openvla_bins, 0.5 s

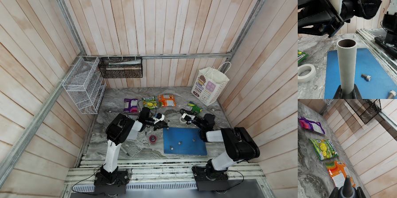R 241 89 871, -70 -51 50, 46 -86 -23, 24. L 131 192 869, 97 23 -9, -23 74 -63, 13. Camera 905, -2 -64 -76

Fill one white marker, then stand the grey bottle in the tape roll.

143 145 148 75 121 174 0 128 129 128 127 128 128 0
